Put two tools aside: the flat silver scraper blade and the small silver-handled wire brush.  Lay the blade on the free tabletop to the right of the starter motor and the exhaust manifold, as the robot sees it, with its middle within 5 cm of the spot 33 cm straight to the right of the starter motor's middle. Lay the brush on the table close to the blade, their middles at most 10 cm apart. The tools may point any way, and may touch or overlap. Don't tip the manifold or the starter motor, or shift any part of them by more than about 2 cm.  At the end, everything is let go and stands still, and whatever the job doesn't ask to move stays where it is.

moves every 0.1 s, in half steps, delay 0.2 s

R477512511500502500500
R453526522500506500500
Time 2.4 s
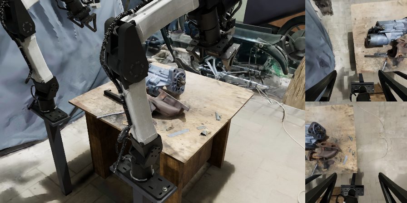C530 R549573439531588535574501433094 L430572547531589534572501431094

R433534529502510498491
R429526529504516494491
R439518525508522490495
R445520527508524490493
R447524528508526490494
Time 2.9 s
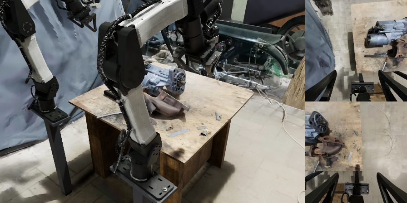C530 R535581445527591533576501435086 L430572547531589534572501431094

R447524530508528490500
R465512520508526490500
R467512519510528492493
R461516520510528492493
R445526525508524492500
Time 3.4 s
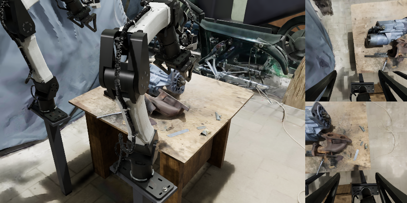C530 R522588451531590530571499430076 L430572547531589534572501431094

R461518520508522492500
R465520520508526492494
R461526526506526492494
R444536531506522494500
R461528524506522494500
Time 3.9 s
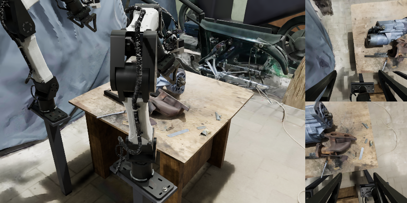C530 R509594456534589529567499426068 L430572547531589534572501431094

R465526522506524494493
R459526524506524492493
R445534529504522492500
R459526524506518492500
R463522524508520492494
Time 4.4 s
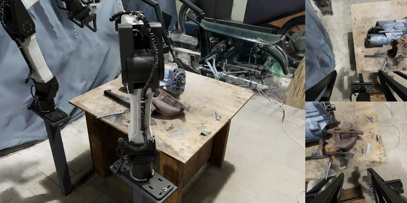C530 R497602462536590526562498422061 L430572547531589534572501431094

R459520526508520492494
R444530531506520492500
R457520528506516494500
R456510534512518495493
R452508536512518495493
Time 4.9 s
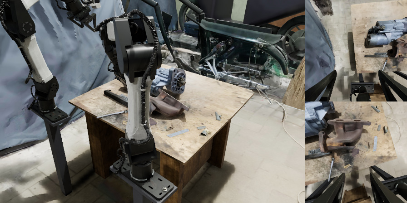C530 R485611467539589522556496418055 L430572547531589534572501431094

R438516541510516494500
R452514532508514494500
R457516530508516494494
R452514532510516494494
R440522537508516492500
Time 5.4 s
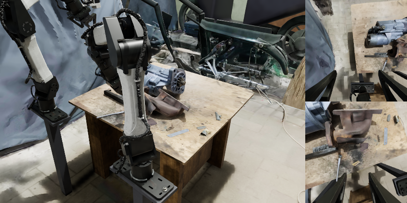C530 R474617472540589521550497414046 L430572547531589534572501431094

R453518528506512492500
R457520526506512492493
R457518526506514492493
R451522530504514492500
R457522522502512490500
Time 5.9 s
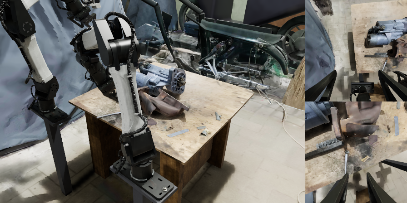C530 R463624479541589521545500410037 L430572547531589534572501431094

R471518513501508488495
R482512505499506488495
R488508503499504488500
R494506500497504488500
R498504498497504488500
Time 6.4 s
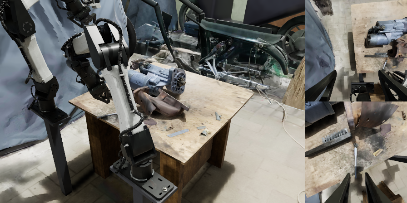C530 R453630485541589521541503409032 L430572547531589534572501431094

R500502496497502488500
R500502494495502488500
R498504494495500488500
R498504494495500488500
R502502490495500486500
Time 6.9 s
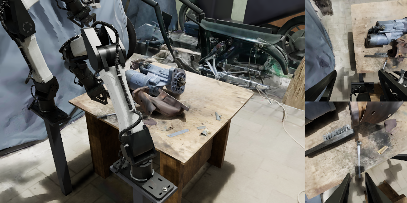C530 R451633487541589521539504408032 L430572547531589534572501431094

R507496488495500488500
R509494488495500488500
R511492486495500488500
R511492486495500488500
R511492486495500488500
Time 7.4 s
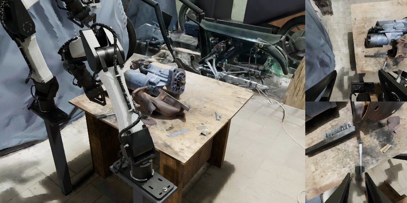C530 R450634487541589521539503408032 L430572547531589534572501431094

R513492487495500488500
R515496485495500488500
R513496489494500490500
R510498492496500494500
R504498496
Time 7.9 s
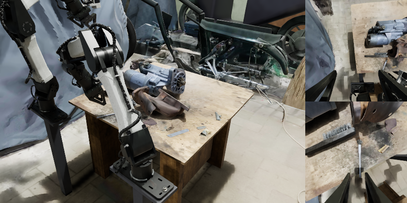C530 R450633486545587520539500408032 L430572547531589534572501431094

hold
hold
hold
hold
R512526503
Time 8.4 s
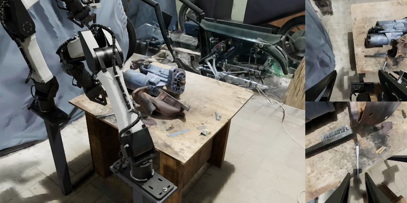C530 R451633486547586519539499408032 L430572547531589534572501431094

R524548505
R524552505
R525550517
R523544529508498506500
R527544529506496506500
R519534525506496504500
R513530525506496504500
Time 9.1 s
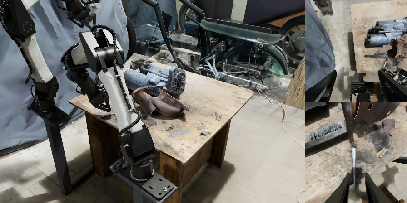C530 R456642484548586516538496408032 L430572547531589534572501431094

R509528520506496504500
R511532517504496504500
R513534515
R511530517
R509530514
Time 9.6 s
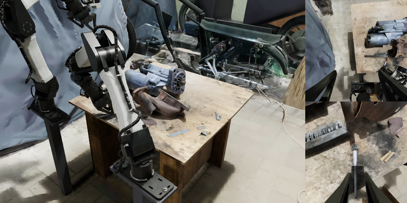C530 R457645486547586518539498408032 L430572547531589534572501431094

R509534512
R512534511
R510530508
R510524510
R508520510502498502495
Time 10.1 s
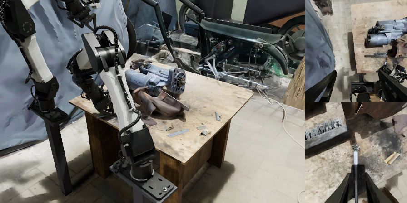C530 R458648487547586519540498408032 L430572547531589534572501431094

R510518508502498500495
R510518508500498500490
R510518506500498500490
R508516506500500502490
R506512504500500502490
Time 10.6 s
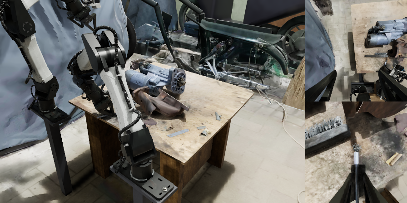C530 R458648488547586520540499408019 L430572547531589534572501431094

R506512500498500502492
R506512496496502502494
R508512492496502502495
R508512490494502502495
R508512490494502502495
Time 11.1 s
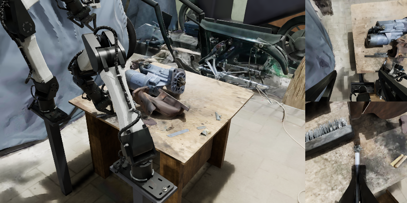C530 R458648489546586522541501409006 L430572547531589534572501431094

R508512490494502502495
R508512490494502502495
R508512490494504502505
R508512490494504502500
R508512490496504502500
R508512490496504502500
R508512490494504502500
R508512490494504502500
R508512490494504502500
R508512490494504502500
R508512490494504502500
R508512490494504502500
R508512490494504502500
R508512490494504502500
R508512490494504502500
R511488486494504502500
R513462485494504502500
R527424473494504502500
R542386462
R560354453498498502500
R574340447500494504500
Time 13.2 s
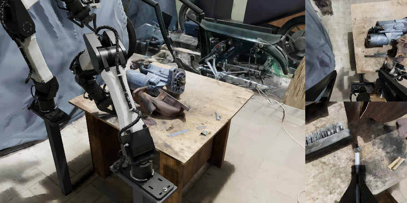C530 R462645488548586520540499408006 L430572547531589534572501431094

R584368450496492502500
R586402458494492500500
R582428466492492498500
R557448471492492498500
R563450483496492500500
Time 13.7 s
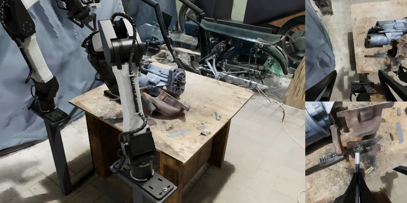C530 R477625483545586522541501409006 L430572547531589534572501431094

R570452491498490500500
R580448496500490502500
R558450503504490504500
R551456516508488504500
R551464522510488506500
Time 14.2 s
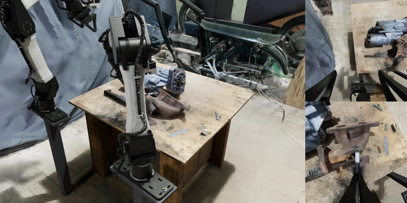C530 R494621481548586516541495409006 L430572547531589534572501431094

R563468529510488506500
R549466526512490507500
R545466532514488509500
R546470536516486509500
R556472541516486509500
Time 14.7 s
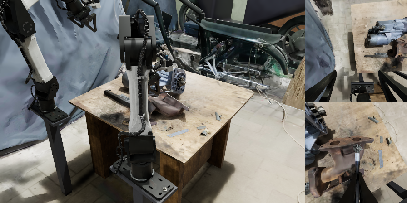C530 R508620483548586515543491410006 L430572547531589534572501431094

R546470538516490509500
R542474544516488507500
R544480550516486507500
R555484561516486507500
R547484556516490507500
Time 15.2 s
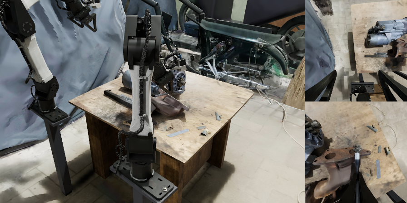C530 R521621485546587516546492412006 L430572547531589534572501431094

R547484564518488507500
R549480572520486505500
R558480581522486505500
R549478572522488505500
R549482570522488503500
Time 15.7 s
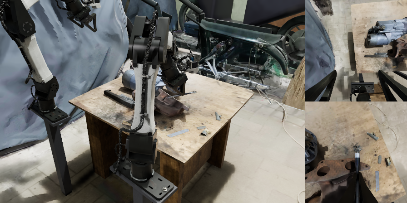C530 R535625489545588515548490413006 L430572547531589534572501431094

R551484574522486503500
R562488581522488503500
R551484574522490503500
R549490572522490501500
R547496574522488501500
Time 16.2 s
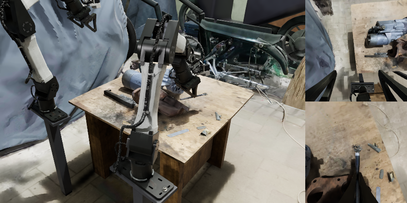C530 R548631494543589515550491414006 L430572547531589534572501431094

R556506581522488501500
R547498572522490501500
R537500566522492499500
R525500565524492499500
R525502569526492499500
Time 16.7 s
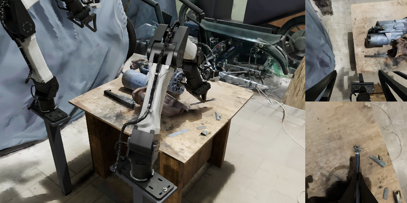C530 R557640498541590515552491415006 L430572548531589534572501431094

R525500565524494499500
R523490561524496499500
R517482561524496499500
R511478561524494499500
R508482554522494499500
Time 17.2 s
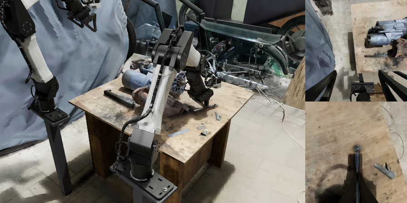C530 R561647500541590516552491415006 L430572548531589534572501431094

R504488550522494501500
R502492546520496501500
R500496542518496501500
R500498538516496503500
R496498534514496503500
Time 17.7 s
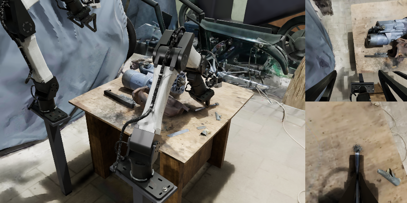C530 R562648503543588520553494415006 L430572548531589534572501431094

R495496530514496505500
R495496528512496505500
R493496528512496505500
R493496528512496505500
R493494528512496505500
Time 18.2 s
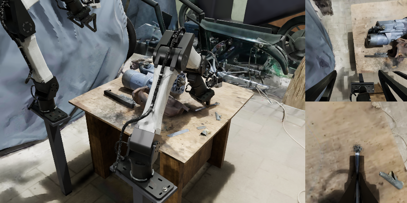C530 R563648504543588521553494415006 L430572548531589534572501431094

R493494524510496504500
R493494520508496504500
R495494516506498502500
R497494512
R498494510
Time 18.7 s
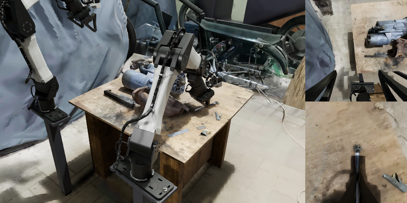C530 R562648506542587525554498416006 L430572548531589534572501431094

R500494506
R502494504
R502494500
R502494500
R502494500
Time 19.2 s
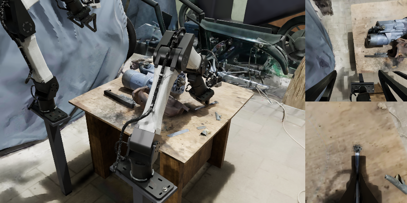C530 R562648507541587526554499416006 L430572548531589534572501431094

R502494500
R502494498
R502496498
R502496498
R502496498
R502496498
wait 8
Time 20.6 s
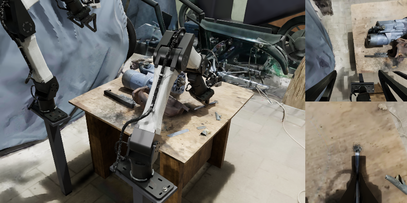C530 R562648507541587526554500416006 L430572548531589534572501431094

R502498498500500500516
R502498498500500500516
R502494500500500500510
R500490500
R494462494
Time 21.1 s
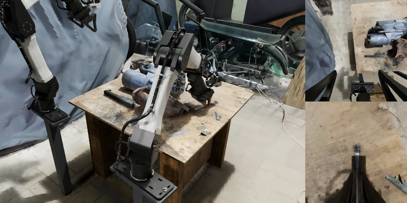C530 R562648507541588526554500416021 L430572548531589534572501431094

R491438488
R472412465500502502500
R458384446502502502500
R445388433504504502507
R433420423498504506507
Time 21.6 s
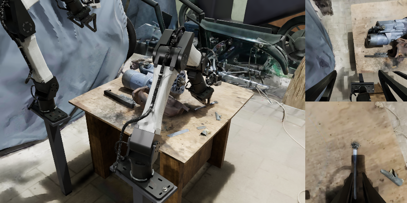C530 R560640504540588524554499416021 L430572548531589534572501431094

R428460419492502510500
R426486415489502512506
R426490411490502510506
R428480415494504510500
R428478419496502508505
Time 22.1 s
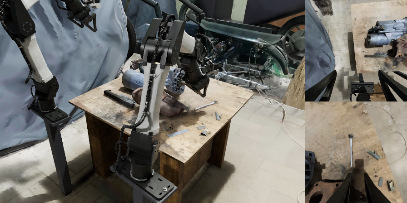C530 R550628490538590522552500414033 L430572548531589534572501431094

R430484419496504508505
R428494415494504510500
R430502413494504510500
R430508411494504510500
R430510409494504510500
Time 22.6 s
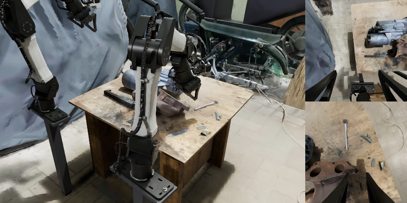C530 R538623478535591521550501413037 L430572548531589534572501431094

R432518411494504510500
R436524415494502510500
R442528421494502508500
R451526434494502508500
R460528446494502506500
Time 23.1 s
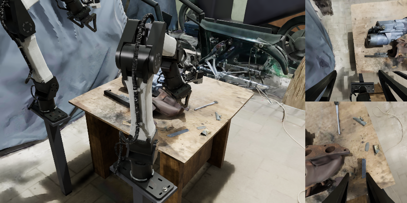C530 R527624463533593519548501412037 L430572548531589534572501431094

R470530455496502506500
R474534459496500506500
R478530465
R479524473
R479522477
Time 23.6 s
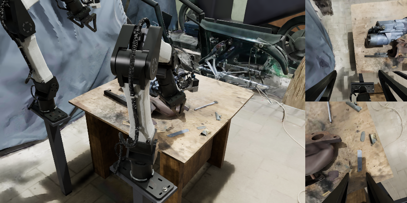C530 R523628456531594515547499412037 L430572548531589534572501431094

R481522479
R481522481
R483520485
R486514493
R490510498
